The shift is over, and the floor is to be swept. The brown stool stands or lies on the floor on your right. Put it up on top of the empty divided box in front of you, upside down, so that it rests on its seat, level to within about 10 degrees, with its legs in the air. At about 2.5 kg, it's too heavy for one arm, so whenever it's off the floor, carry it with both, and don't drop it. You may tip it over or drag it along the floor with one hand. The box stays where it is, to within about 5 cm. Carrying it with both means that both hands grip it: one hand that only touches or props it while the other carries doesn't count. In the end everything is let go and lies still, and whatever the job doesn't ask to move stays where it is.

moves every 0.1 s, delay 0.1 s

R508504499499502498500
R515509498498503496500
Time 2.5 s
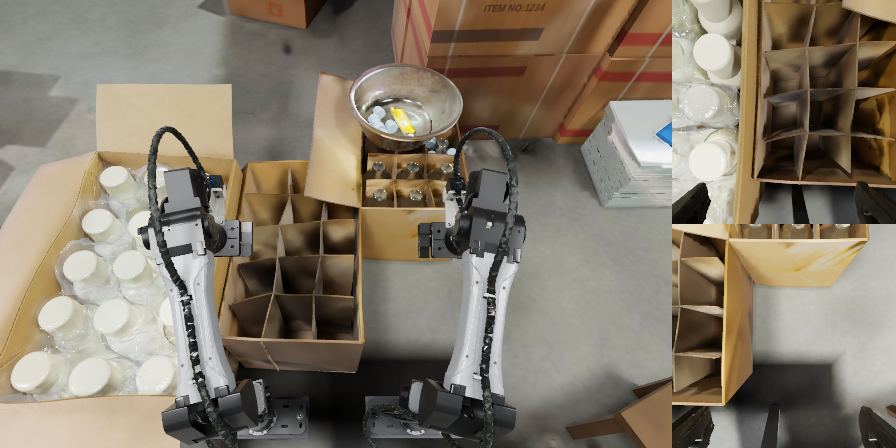C557 R553670348500589545600500501093 L443668348497588547600502503094

R528516496497506492500
R537520495496507489500
R534515496498506489500
R535513496498505488500
R537513496498505487500
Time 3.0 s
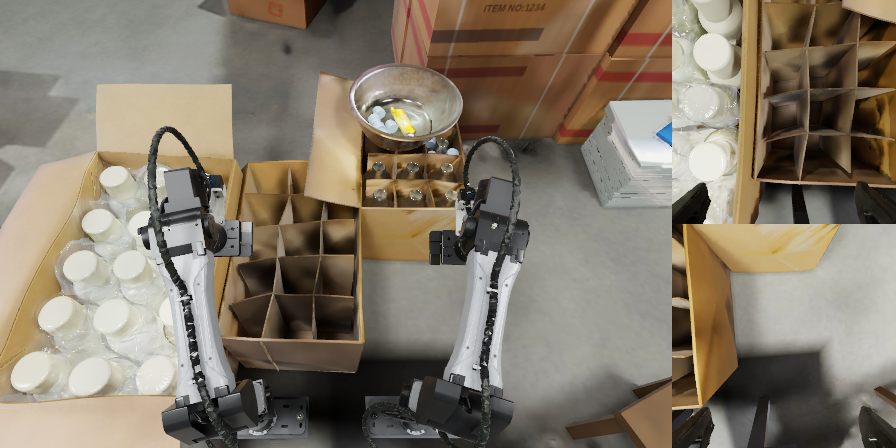C557 R563679347509592538600493493093 L443668348497588547600502503094

R542516494497506486500
R532510495499504488500
R533509495498504488500
R535511495498504487500
R542515492496506486500
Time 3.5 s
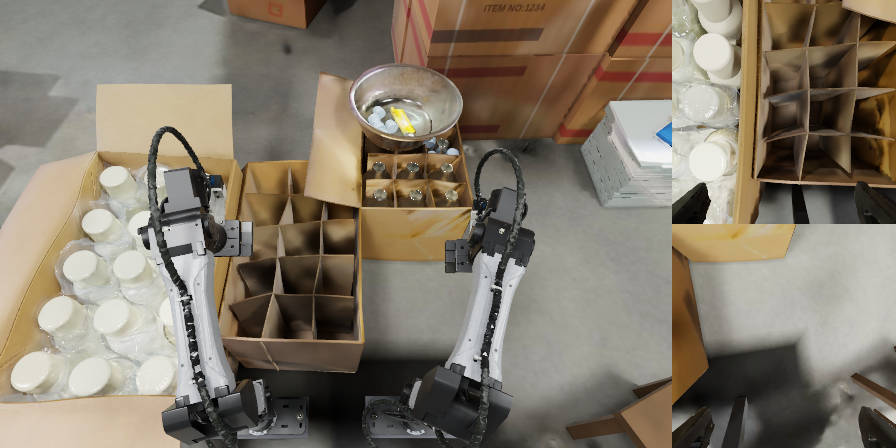C557 R575686345522592532597481487093 L443668348497588547600502503094

R532511494497504489500
R533510495497503488500
R536514495496503488500
R542520491494505487500
R534514494495504489500
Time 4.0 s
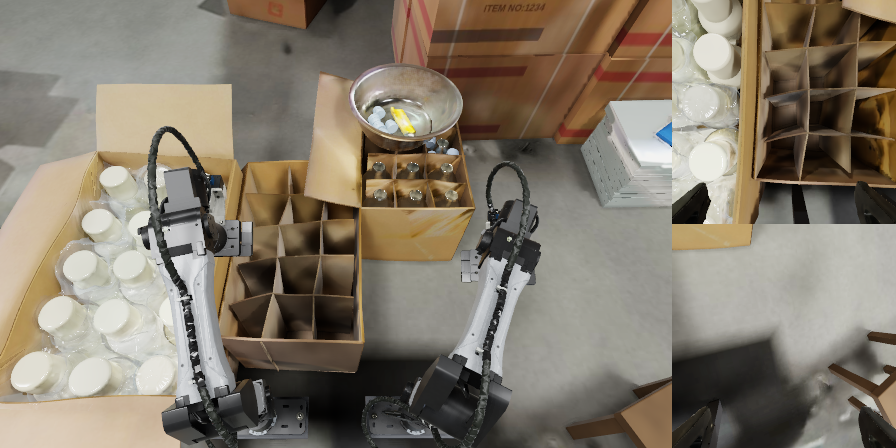C557 R587693342535590525594469483093 L443668348497588547600502503094

R534514495495503488500
R537515494495503488500
R543520490493504487500
R534515493495503489500
R534513494495503488500
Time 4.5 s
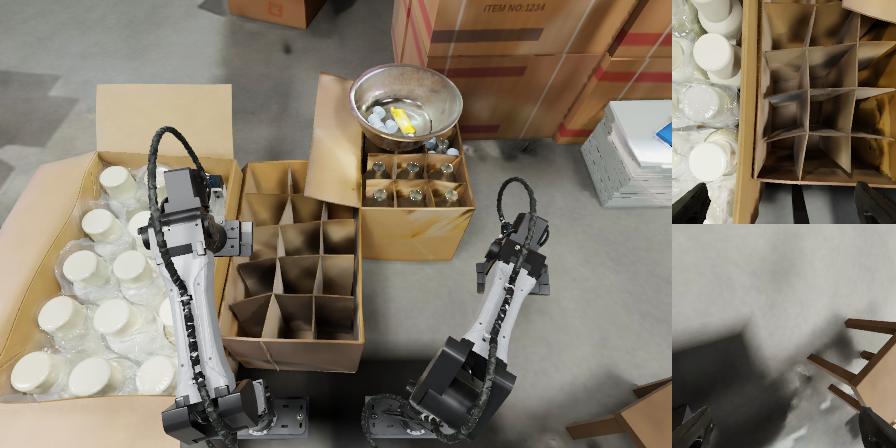C557 R599701338545588516588458480093 L443668348497588547600502503094

R537513494495503487500
R543518490493504487500
R534514492494503490500
R534513492494503489500
R537512491494503487500
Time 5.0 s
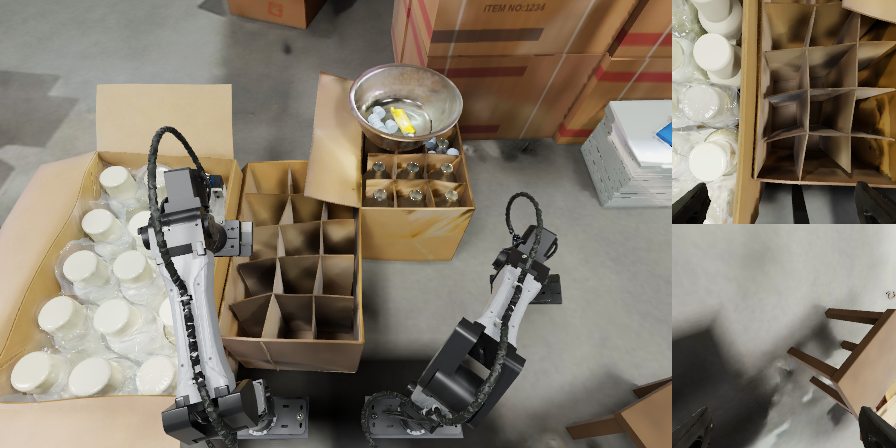C557 R610709335555583508583447481093 L443668348497588547600502503094

R543518487492504486500
R533514489493504489500
R534512490494503488500
R537510490494503486500
R543516486493505485500
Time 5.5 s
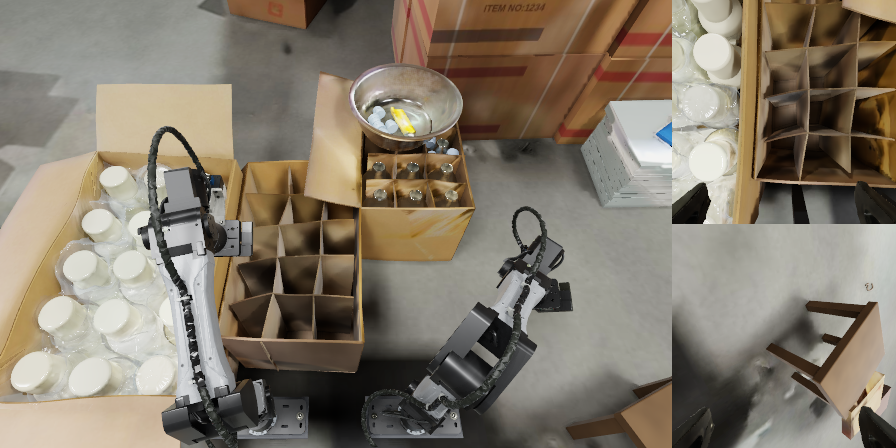C557 R621717332564577500576437483093 L443668348497588547600502503094

R534512489493504489500
R534510489493504488500
R537508488494504486500
R542514484492505485500
R532512485493504488500
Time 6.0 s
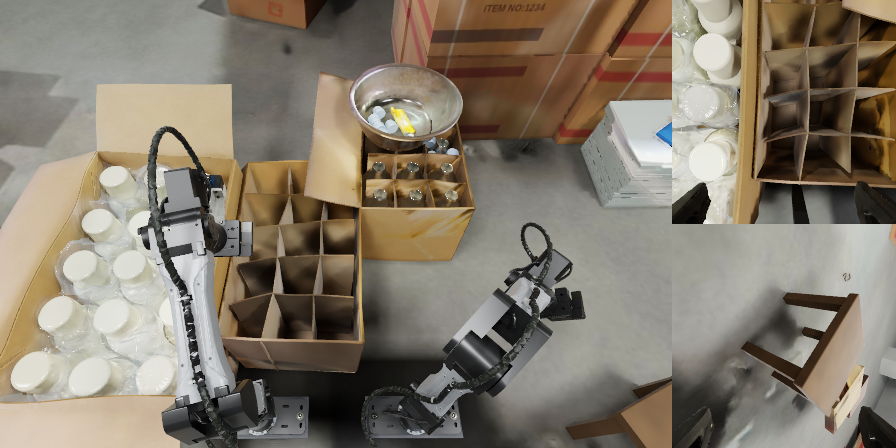C557 R633724328572569492567427485093 L443668348497588547600502503094

R533509486493504487500
R536506486494505485500
R542511482493506484500
R542516478492507484500
R541514478492507483500
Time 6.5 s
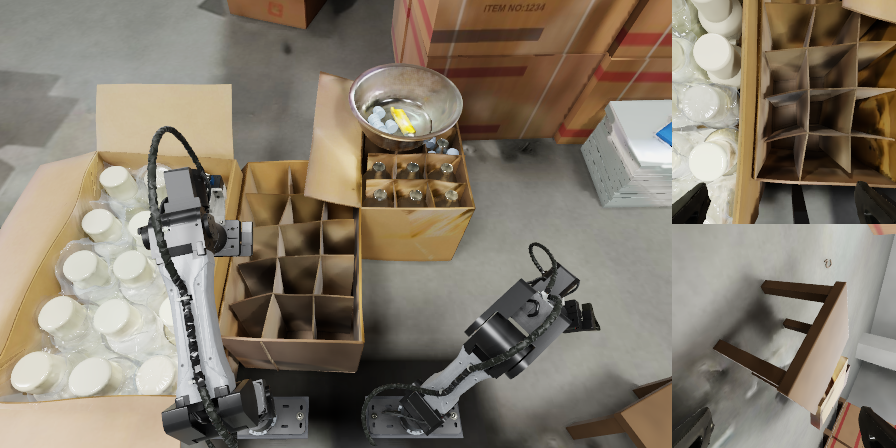C557 R646733323579559482557419489093 L443668348497588547600502503094

R540509480493507483500
R540507479494507482500
R542505479494507481500
R542502481495507480500
R542502480496506480500
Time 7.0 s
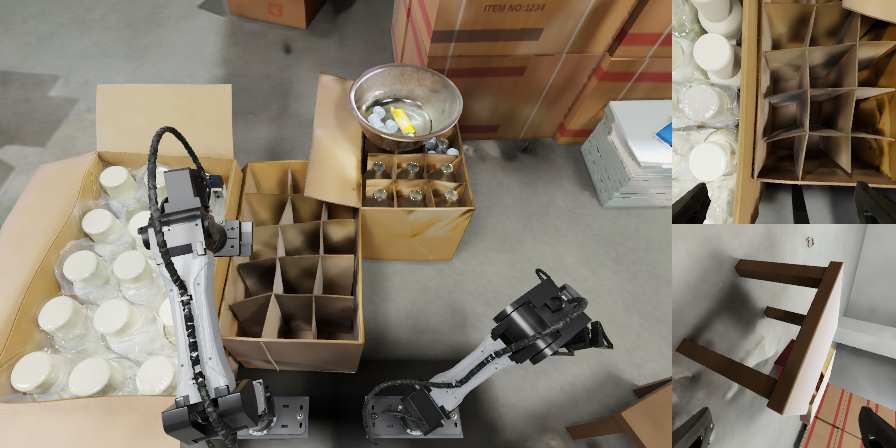C557 R658745314585545472546411494093 L443668348497588547600502503094

R540503479496506480500
R539503478496506480500
R536505477496505480500
R531503479496504481500
R526501481497503482500
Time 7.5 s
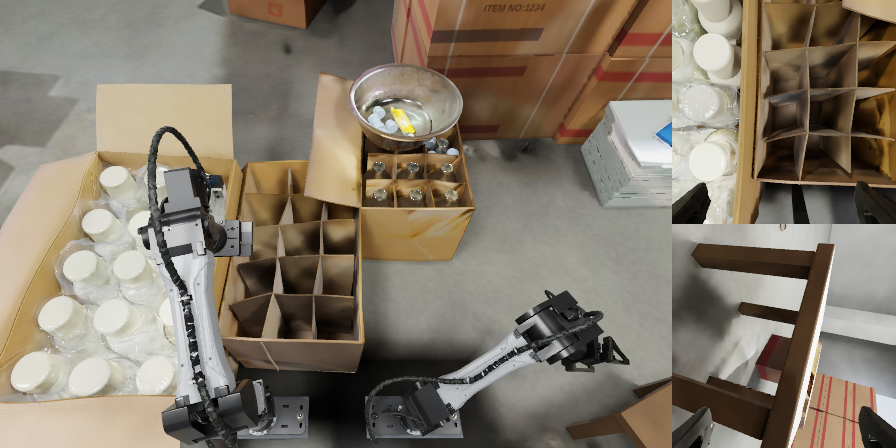C557 R672754307589528465530405498093 L443668348497588547600502503094

R521498484498503484500
R516494489499502487500
R513494491499501488500
R511496492499500490500
R510499492499500491500
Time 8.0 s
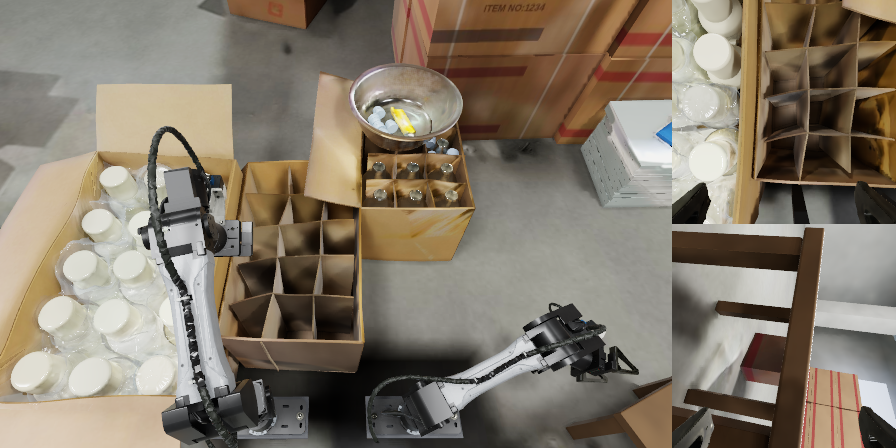C557 R678756302591515462517401500093 L443668348497588547600502503094

R508502492499500492500
R507501493499500493500
R507501493499500493500
R507501493499500493500
R506500494499500494500
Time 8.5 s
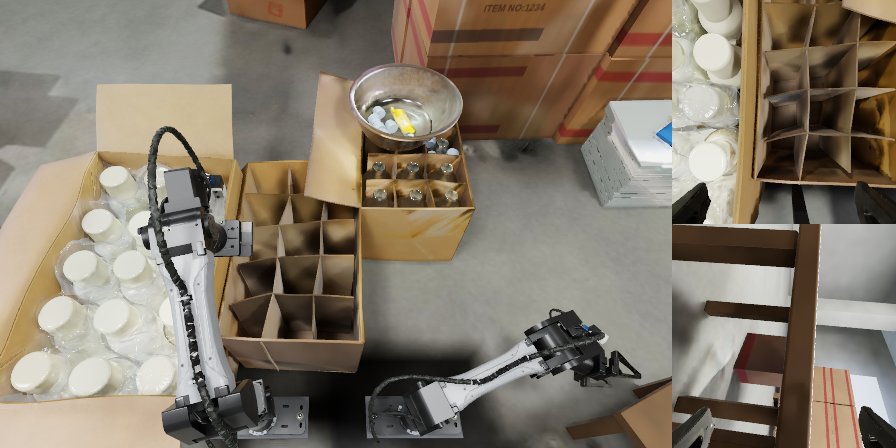C557 R681758300592509462511401502093 L443668348497588547600502503094

R504499495500500495500
R502497497500499496500
R502497498501499496500
R502497497501500497500
R501499497
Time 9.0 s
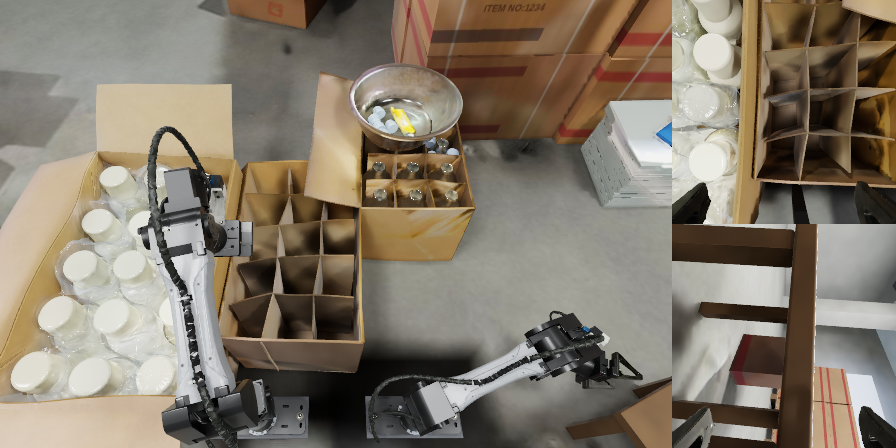C557 R682759299592507462509400503093 L443668348497588547600502503094

R501499496
R501499497
R501499496
R501499496
R501499497
R501499496
R501499496
R501499497
R501499497
R501499497
R501499496
R501499496
R501499497
R501499497
R501499498
R501499498
R501499498
R501499498
R501499498
R501500498
R500501498
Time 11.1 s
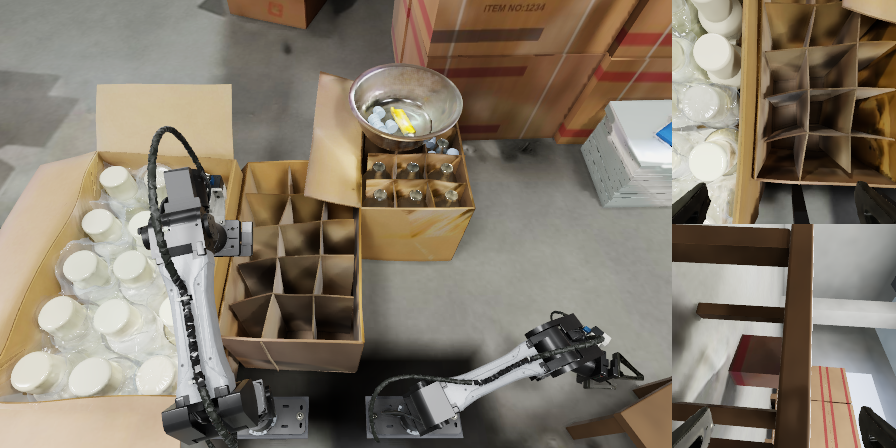C557 R682758299592506462507400502093 L443668348497588547600502503094

hold
hold
hold
R509499493500500498500
R518498487500500497500
R526497482501500496500
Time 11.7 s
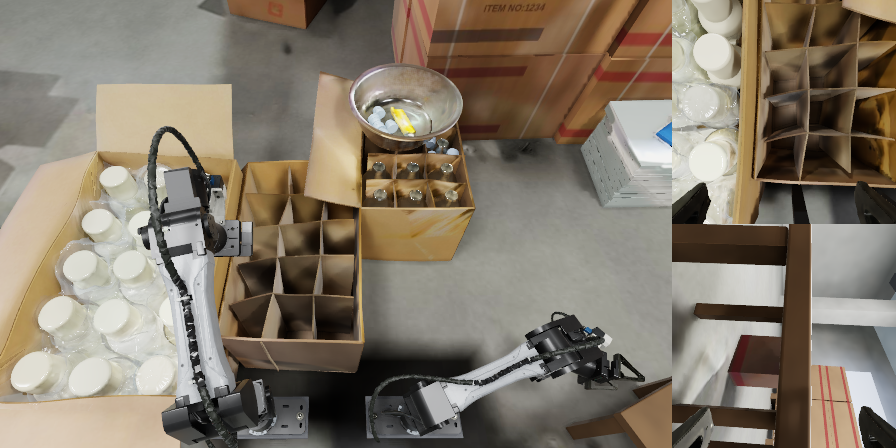C557 R683758298592504461505400502093 L443668348497588547600502503094

R529497481
R530500485500498500477
R530503489499497502477
R527507492499497503487
R523510493499498505500
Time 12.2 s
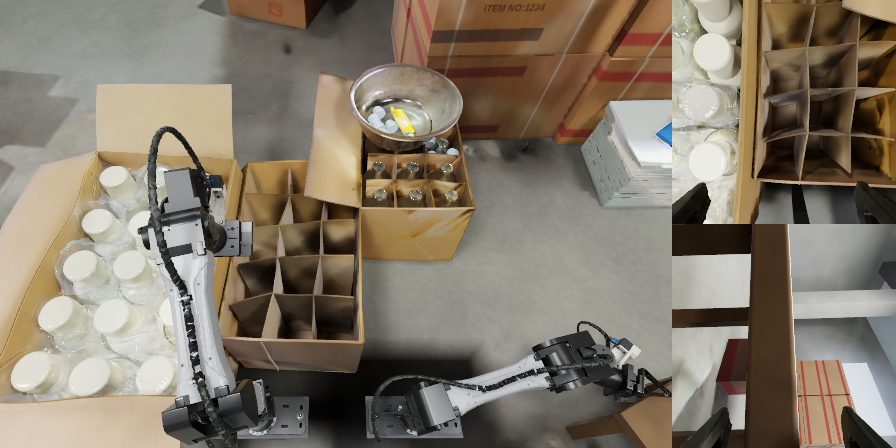C557 R696754290592498460497400499071 L443668348497588547600502503094

R514511498498498505460
R507511501498498506460
R502511503499498505460
R502504500501499502468
R502503499501499501471
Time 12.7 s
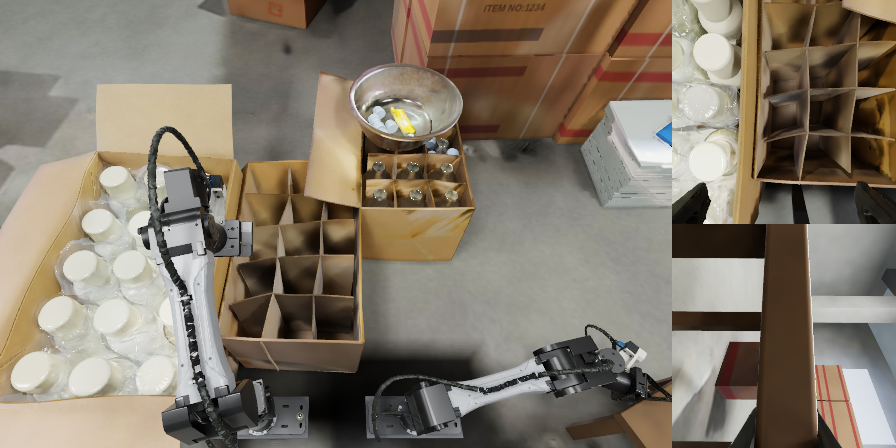C557 R700756289592500461500400501030 L443668348497588547600502503094

R502503499501499501471
R502503499501499501471
R502490499502500497490
R503477500503500493490
R504464500504501490490
R505452499504501486490
R505452499504501486490
R504453499504501486490
R505453499504501486490
R505453499504501486490
R505452499504501486490
R504453499504501486490
R504453499504501486490
R505453499504501486490
R504453499504501486490
R504453499504501486490
R504453499504501486490
R505453499504501486490
R505453499504501486490
R504453500504501486490
R505453500504501486490
R505453500504501486490
R505453500504501486490
R505453500504501486490
R505453500504501486490
R505454500504500486490
R505455500504500487490
R505455500504501487490
R505455501503501487490
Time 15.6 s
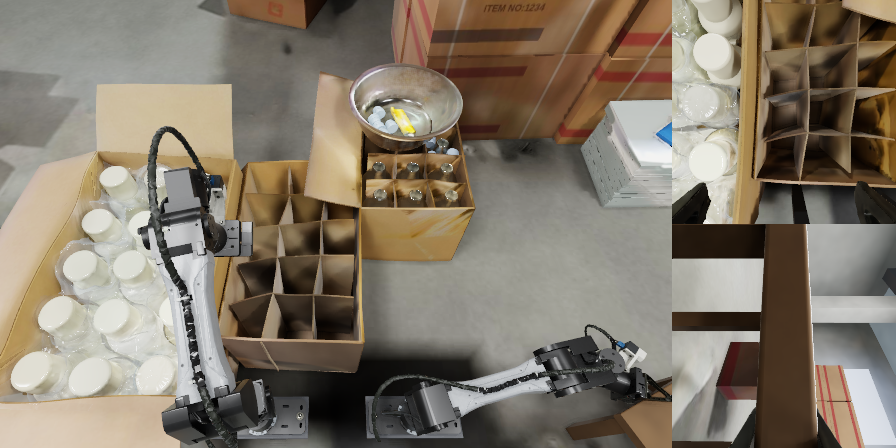C557 R700756289592500461501400501030 L443668348497588547600502503094

R506456501503501487490
R506455501503501487490
R506456501503501487490
R506455501503501487490
R506456501503501487490
R506455501503501487490
R506455501503501487490
R506456501503501487490
R506456501503501487490
R506455501503501487490
R506456501503501487490
R506456501503501487490
R506456501503501487490
R506454504503500486490
R507453506503499486490
R507452509503498486490
R507451512503497485490
R508451513503497485490
R508450512503497485490
R508450510503497485490
R507451510503498485490
R507451509503498485490
R507451509503498485490
R507451509503498485490
R507450510503498485490
R507450509503498485490
R507451509503498485490
R507451509503498485490
R507452509503498485490
R507452509503498485490
R507452509503498485490
R507451509503498485490
R507451509503498485490
R507453509503498485490
R506453510503498485490
R506453510503498485490
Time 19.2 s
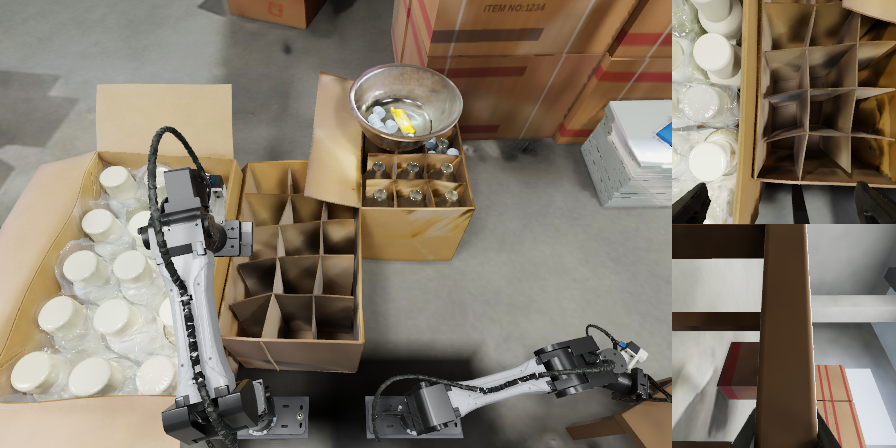C557 R700756288592501461501400500030 L443668348497588547600502503094

R506453510503498485490
R506453509503498485490
R502455516503498486490
R499457523503498486490
R494459533503498487490
R490462543503498488490
R486465551503498489490
R485467555502497490490
R485468554502497490490
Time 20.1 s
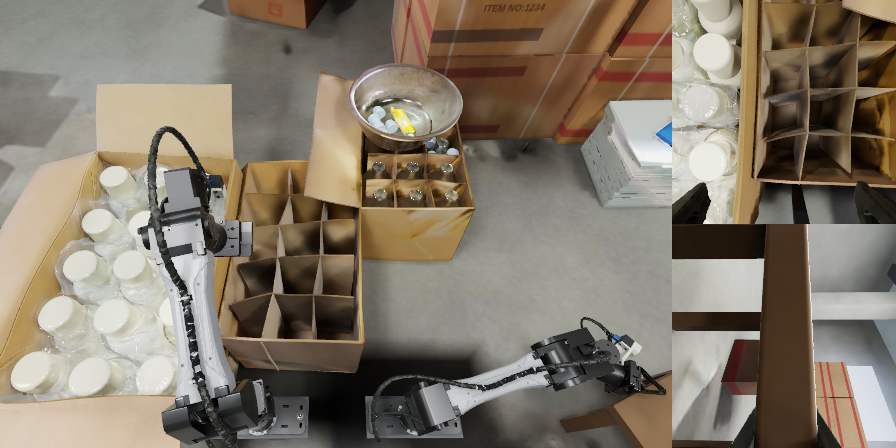C557 R696756294591502459502400499030 L443668348497588547600502503094

R486468553502496490490
R487468554502496491490
R487469555502496491490
R486470558502496491490
R486470559502496491490
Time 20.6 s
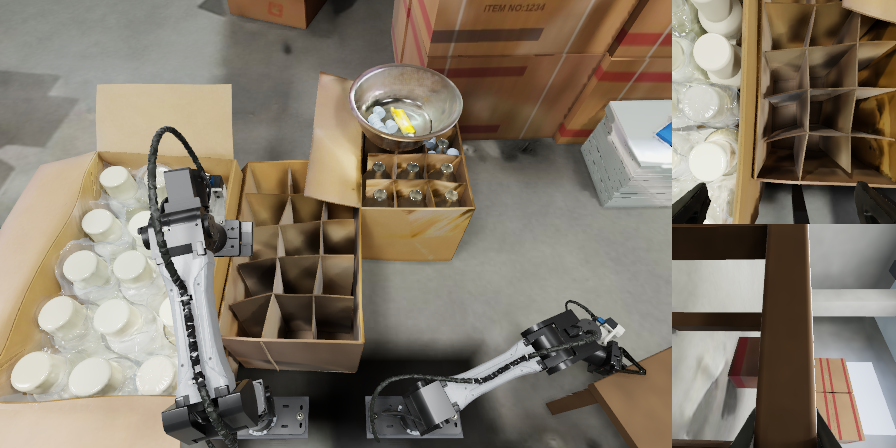C557 R690756305590503457503400499030 L443668348497588547600502503094

R486470559502496491490
R487470559502496492490
R487470558503496492490
R489470558502497492490
R490470559503497492490
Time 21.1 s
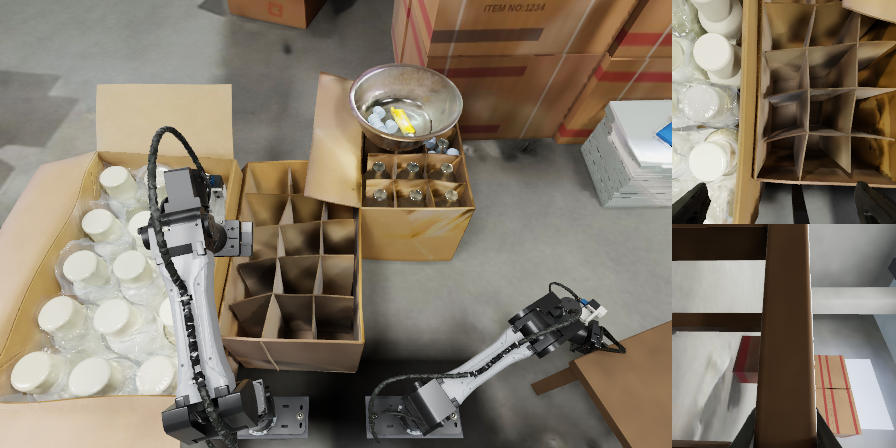C557 R682756318589503455503400499030 L443668348497588547600502503094

R491470559502497493490
R490473559502497494490
R490476559501496495490
R490478558500496495490
R490479556500497495490
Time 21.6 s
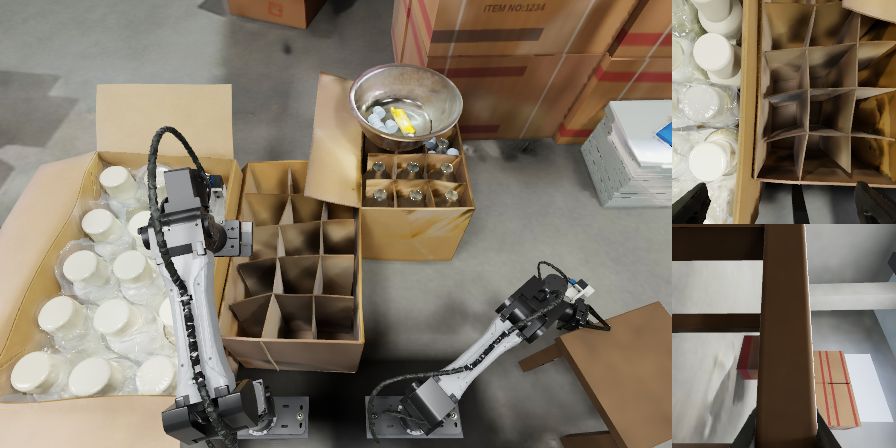C557 R677754332588502453501400497030 L443668348497588547600502503094

R491480550499498496490
R492481543499499496490
R495494524496501499490
R497506508493503502490
R498514496491504504490
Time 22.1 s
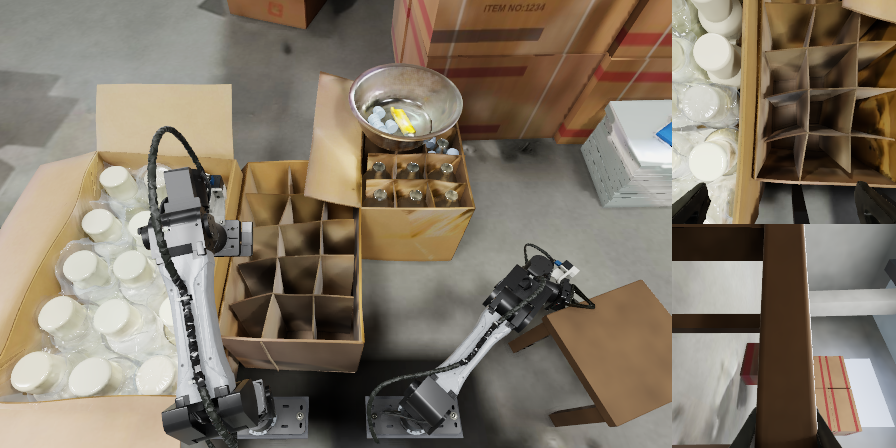C557 R672753346590502456501400497030 L443668348497588547600502503094

R499514494491504505490
R498520491490505506490
R496526489489505508490
R496530487488505509490
R495533485487506509490
R495536484486506510490
R495538483486506511490
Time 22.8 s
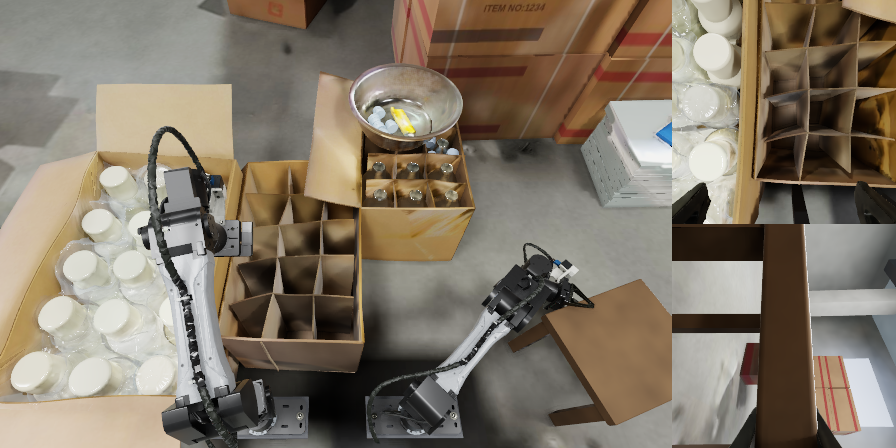C557 R672754346590502456501400497030 L443668348497588547600502503094

R494540480486507512490
R494542479485507512490
R494544477484507513490
R494544477484507513490
R494544477485507513490
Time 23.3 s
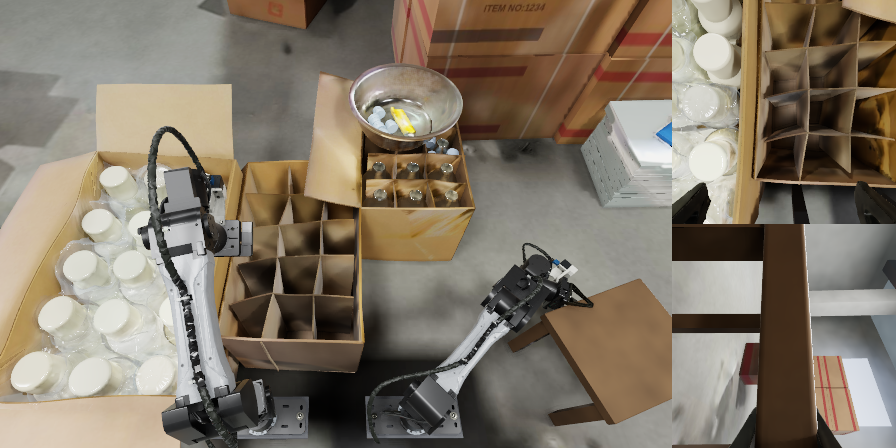C557 R672754347590501456500400498030 L443668348497588547600502503094

R494544477485507513490
R494544476485507513490
R494544477485507513490
R494544476485507513490
R494544476485507513490
R494544477485507513490
R494544477485507513490
R493544480485506513490
R492545484485505513490
R491545486486504512490
R490546489486503512490
R489546491486502512490
R489546494487501512490
R489546494487501512490
R489546493487501512490
R490546492487501512490
R490546492487501512490
R490546492487501512490
R490546491487501512490
R490546492487501512490
R490545491487501512490
R491543491487501511490
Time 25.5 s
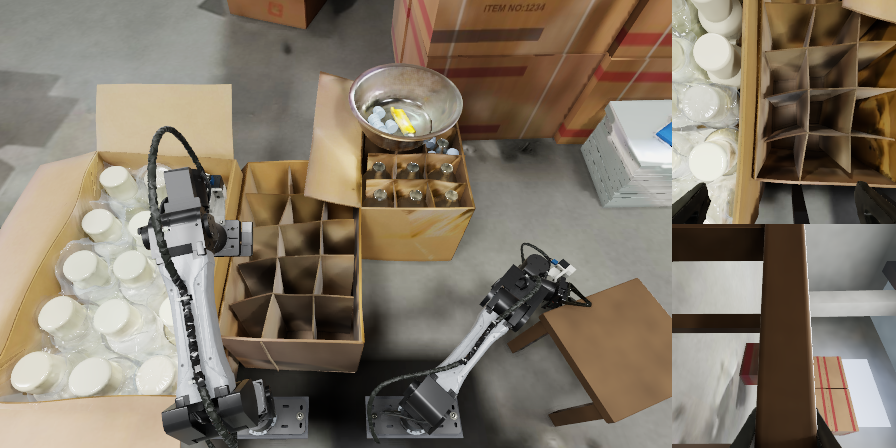C557 R672755347590501456501400498030 L443668348497588547600502503094

R491543490487502511490
R491543490487502511490
R491542491488501511490
R491542490488501512490
R491542490488501512490
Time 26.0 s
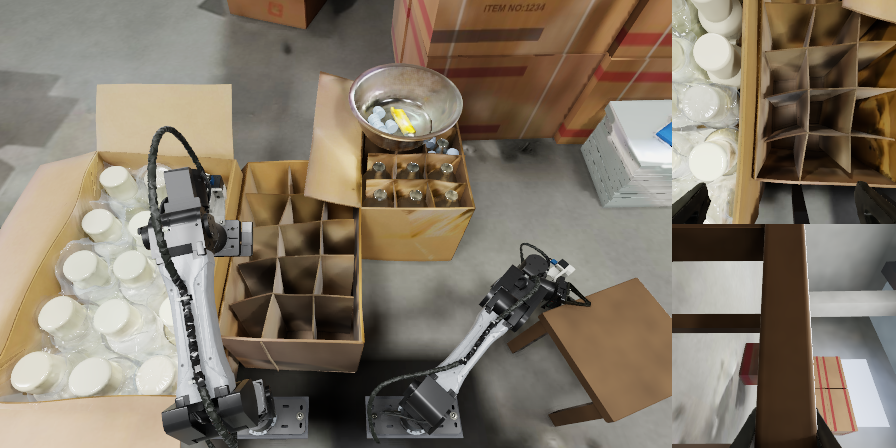C557 R671755348590501456500400499030 L443668348497588547600502503094

R491542490488501512490
R491542490488501512490
R491542490488501512490
R491541491488501511490
R491540490488501511490
R492539489488501511490
R493537488489502511490
R493536487489502511490
R493536487489502511490
R493536487489502511490
R493536487489502511490
R493536487489502511490
R493536487489502511490
R493536487489502511490
R493535488490502511490
R494525495493500507540
R494515503497498504540
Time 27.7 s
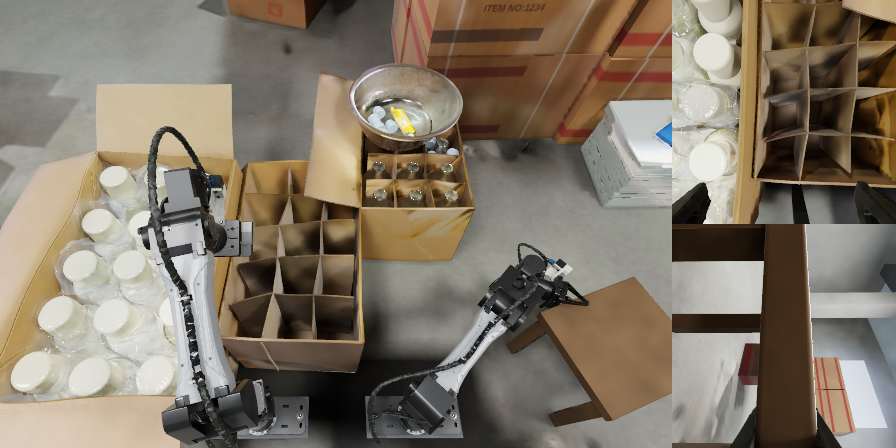C557 R671756349590501456501400500033 L443668348497588547600502503094

R491514506497498504540
R490506510499498502526
R486500514502498500521
R481498518503497499510
R480495525510493497500
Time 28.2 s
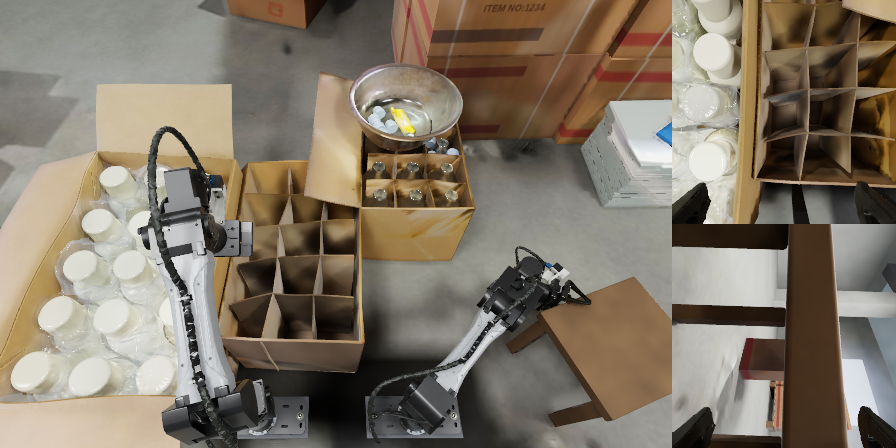C557 R669760348589502454503400503092 L443668348497588547600502503094

R482488529516490494500
R493480528522487493500
R506470529526485493500
R516466528529483494500
R519468527530481495500
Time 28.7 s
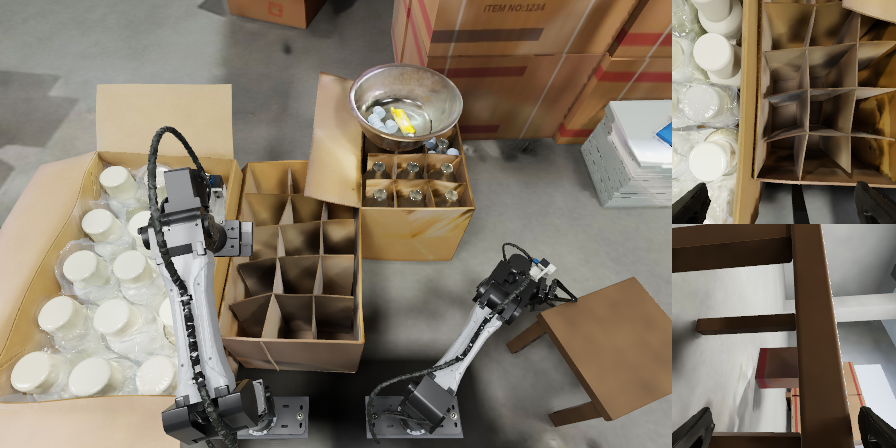C557 R663761353593505463501401489092 L443668348497588547600502503094

R521473521529481498500
R523477515529482500500
R523477513529483502500
R523474513530483502500
R522470513531484502500
